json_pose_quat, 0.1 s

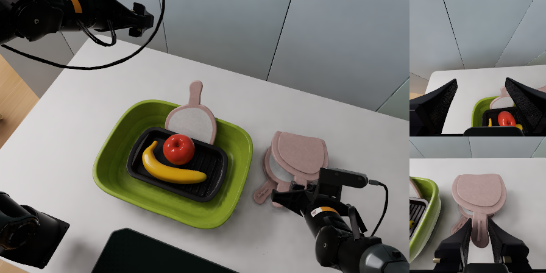R 291 -195 79, 65 20 -74, 19 -98 -11, 32. L 416 253 326, 77 -10 -63, -7 -99 7, 94. Camera 24 -58 700, 44 17 -88, 35 -94 0
{"right": {"position": [0.291, -0.195, 0.079], "rotation": [0.083, -0.929, -0.069, -0.354], "gripper": 0.032}, "left": {"position": [0.416, 0.253, 0.326], "rotation": [0.048, 0.903, -0.017, 0.427], "gripper": 0.094}}

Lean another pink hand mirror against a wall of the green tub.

{"right": {"position": [0.292, -0.175, 0.098], "rotation": [0.142, -0.939, 0.012, -0.314], "gripper": 0.000}}
